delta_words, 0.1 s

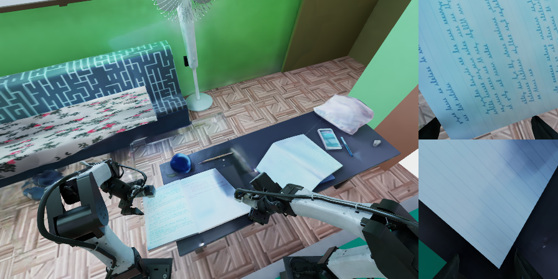R 151 788 250, -30 95 13, 42 1 91, 55. L -298 790 294, 43 90 -6, -1 -6 -100, 91. Camera 802, -2 79 62, 100 3 0

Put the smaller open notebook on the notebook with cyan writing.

R right 11 up 23 near 5 tipaway 0 open 1 L left 11 up 32 away 15 tipaway 2 ccw 1 open 1
